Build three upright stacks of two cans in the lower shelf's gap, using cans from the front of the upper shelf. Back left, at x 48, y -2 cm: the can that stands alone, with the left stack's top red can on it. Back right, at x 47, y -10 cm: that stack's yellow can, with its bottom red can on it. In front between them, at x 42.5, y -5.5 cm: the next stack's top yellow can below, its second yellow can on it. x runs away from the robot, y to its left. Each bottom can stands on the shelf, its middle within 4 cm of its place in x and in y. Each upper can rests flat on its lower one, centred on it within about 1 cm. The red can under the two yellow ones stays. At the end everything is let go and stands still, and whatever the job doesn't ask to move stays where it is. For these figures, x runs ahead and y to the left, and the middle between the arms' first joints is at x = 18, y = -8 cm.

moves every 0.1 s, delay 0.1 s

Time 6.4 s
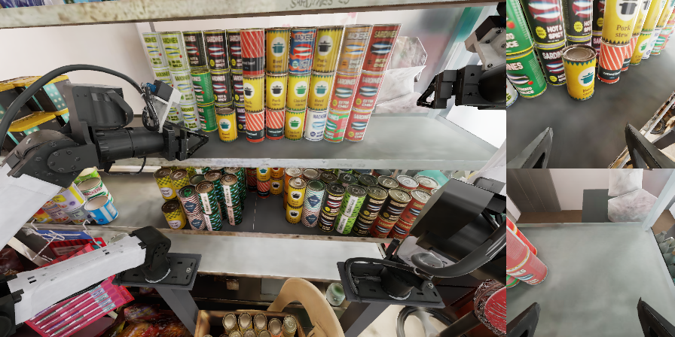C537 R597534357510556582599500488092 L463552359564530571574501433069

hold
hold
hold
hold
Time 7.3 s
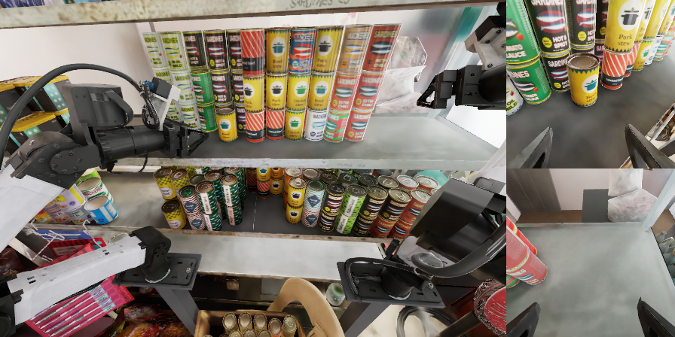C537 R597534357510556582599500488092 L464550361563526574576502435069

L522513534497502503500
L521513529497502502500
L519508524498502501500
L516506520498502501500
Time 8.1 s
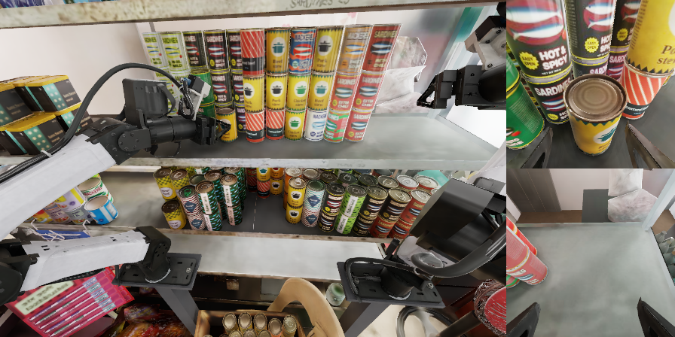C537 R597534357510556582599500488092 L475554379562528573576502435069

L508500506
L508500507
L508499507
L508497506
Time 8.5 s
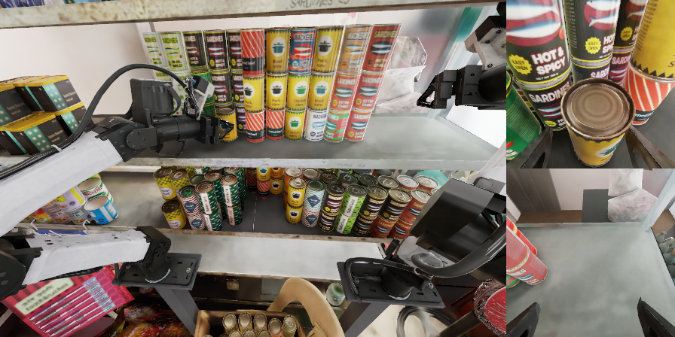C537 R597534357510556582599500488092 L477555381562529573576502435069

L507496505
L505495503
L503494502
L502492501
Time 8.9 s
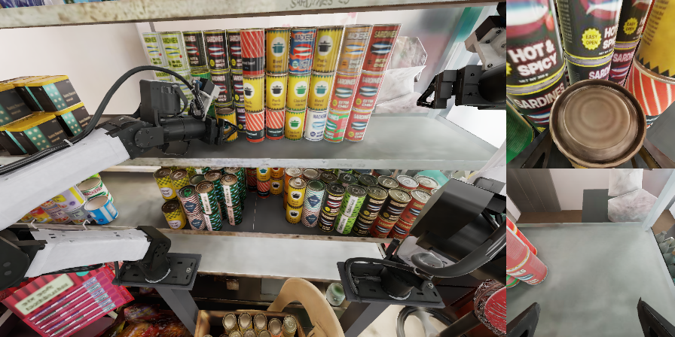C537 R597534357510557582599500488092 L478557383562531572575502434069

L502492501
L502492501
L502492501
L501492500
L501492500
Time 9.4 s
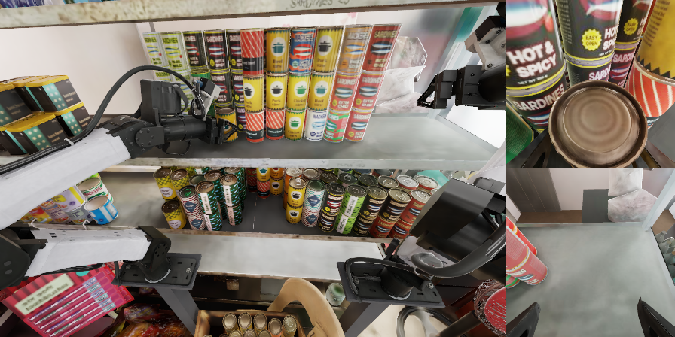C537 R597534357510557582599500488092 L479557383562531572575502434069

L500494500
L500496500
hold
hold
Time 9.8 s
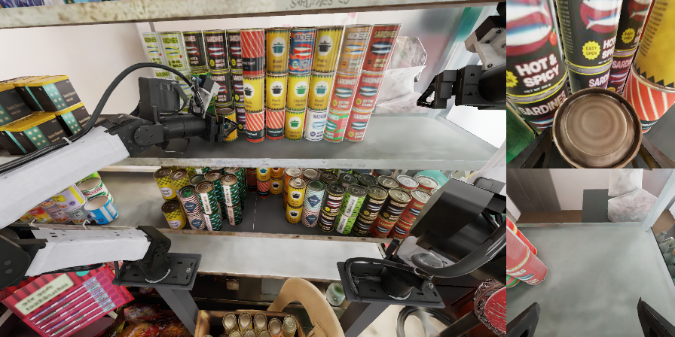C537 R597534357510557582599500488092 L479555383563530572575502434069

hold
hold
L500500500499500500471
L500500500499500500471
L500500500499500500487
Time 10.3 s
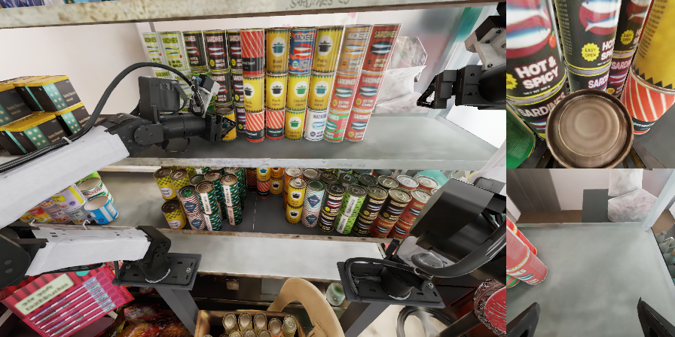C537 R597534357510557582599500488092 L479555383563530572575502434052

L500500499500500500488
L500500499500500500488
L500500499500500500488
L497494496
L494487493
L490478479
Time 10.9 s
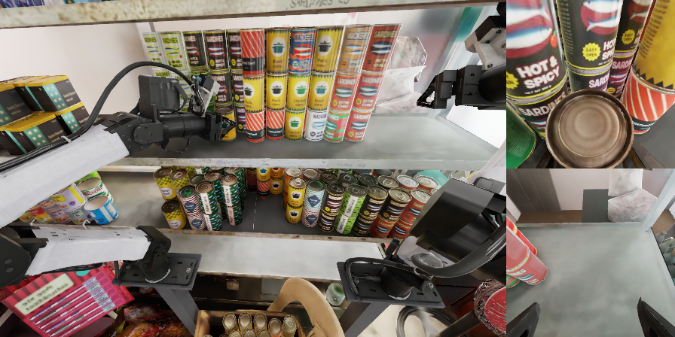C537 R597534357510557582599500488092 L479555383562531572575502434053

L488470466
L495466460504500497490
L503465462506498496490
L502476477504496497490
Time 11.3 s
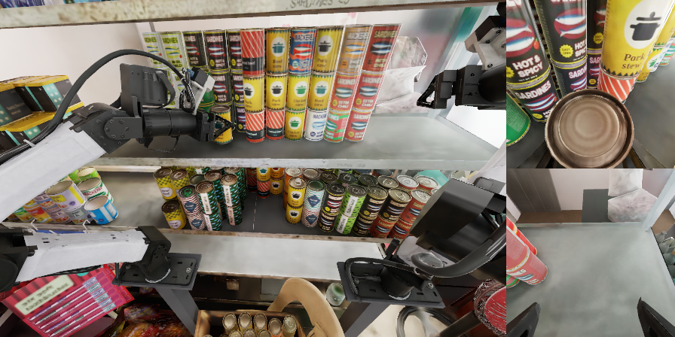C537 R597534357510557582599500488092 L479547368567532567570502428053

L500484483502492498490
L499484481502491498490
L502482475502492498490
L500481478503489497490
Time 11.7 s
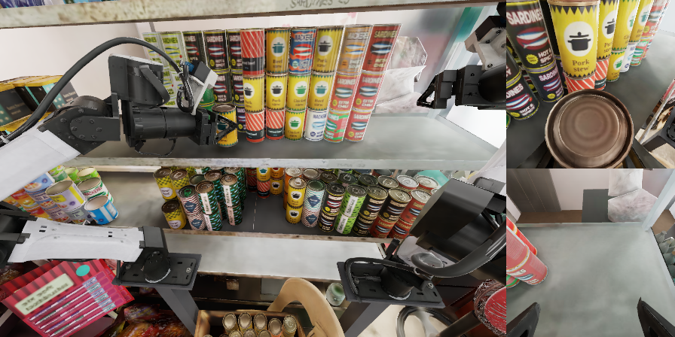C537 R597534357510557582599500488092 L483544356570533564567503425053

L500483480503487497490
L501486480502486497490
L502488479502486496490
L502486478502486494490
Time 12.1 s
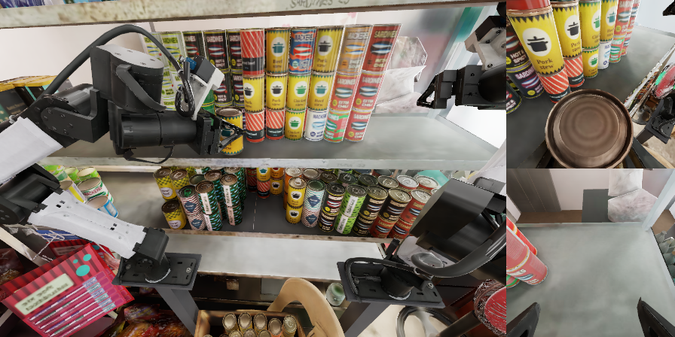C537 R597534357510557582599500488092 L488542343570534563566506425053

L500487485502486493490
L500496489502485491490
L502509489501485491490
L503516487501487492490
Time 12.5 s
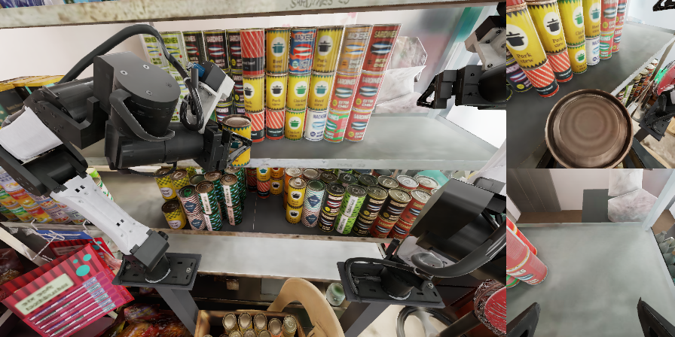C537 R597534357510557582599500488092 L492544333566534567569508428053

L503525494501487492490
L501534501502487493490
L499540506503488495490
L499527506503491495490
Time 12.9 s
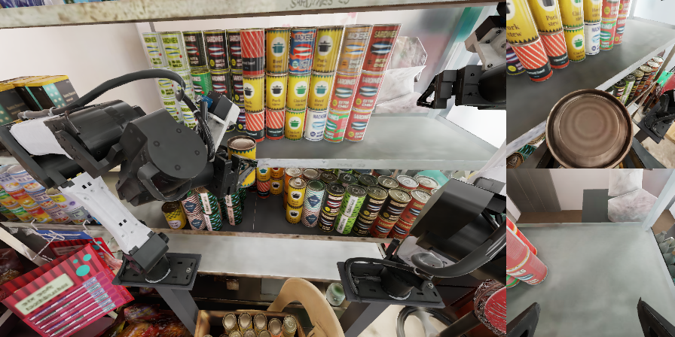C537 R597534357510557582599500488092 L493553330562534571575504433053

L499528506504492496490
L499532506505492497490
L498541507505491499490
L497529507505492499490
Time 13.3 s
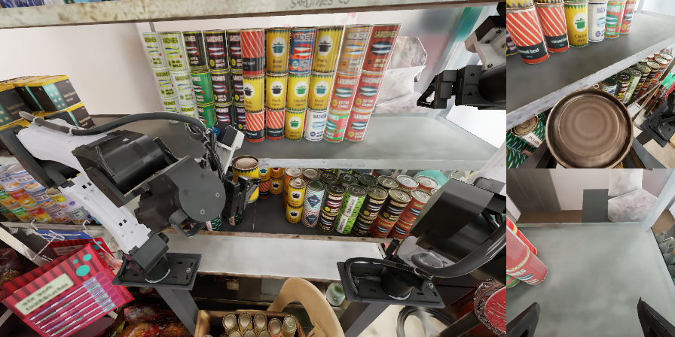C537 R597534357510557582599500488092 L494566330558533574578503438053

L498529507505492498490
L498532507505492497490
L498541507506492499490
L497530507506493499490
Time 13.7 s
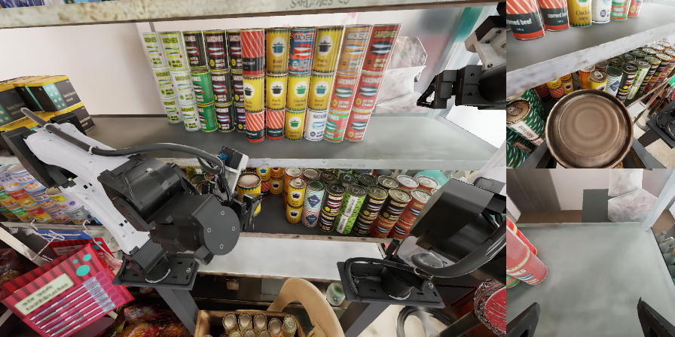C537 R597534357510557582599500488092 L496577330555534577581502441053

L497529508506493498490
L497531508506493497490
L496540509506492499490
L495529509506493500490
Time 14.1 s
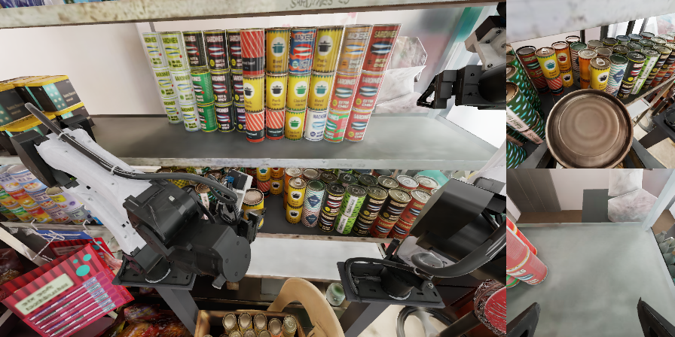C537 R597534357510557582599500488092 L497589330552534578583502444053

L496528514506492498490
L498530518506491497490
L497539522508490501490
L493528518508492503490
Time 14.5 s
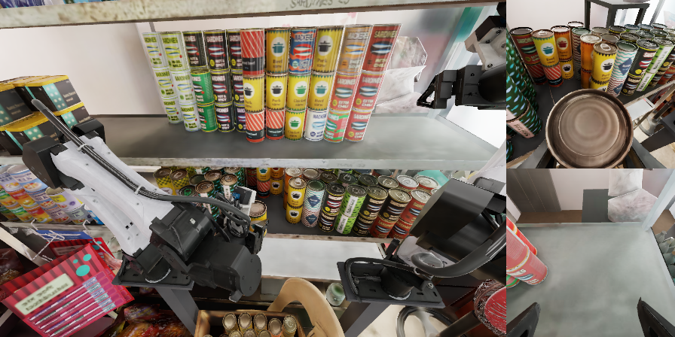C537 R597534357510557582599500488092 L499600332548534581587498450053

L494523524508491503490
L498522531507489501490
L497527536508488504490
L494525535509490509490
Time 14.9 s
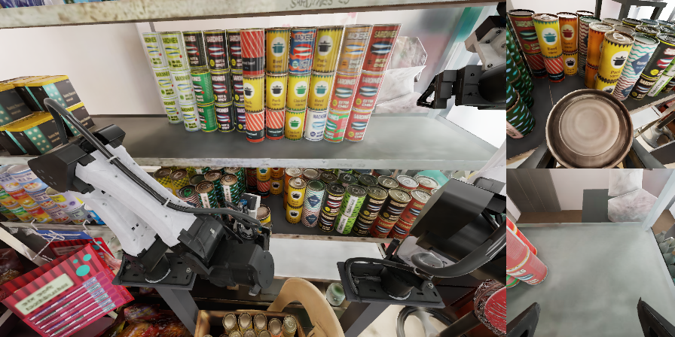C537 R597534357510557582599500488092 L502608339541533585591493459053

L493519532508491509490
L493515528507493509490
L492513524507494509490
L490512520506495510490
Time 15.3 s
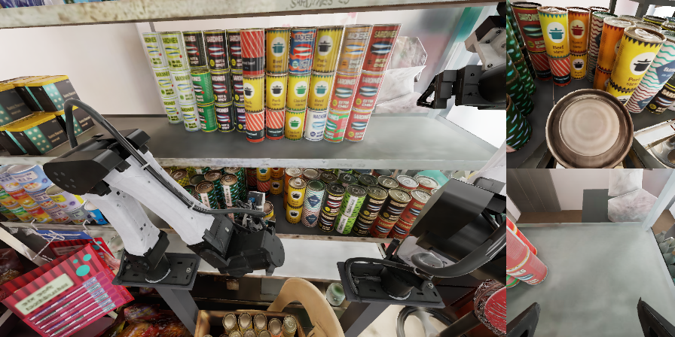C537 R597534357510557582599500488092 L505612347534531589594494466053

L489510516505496509490
L489509514505496507490
L490508513505496506490
L489509513504495507490
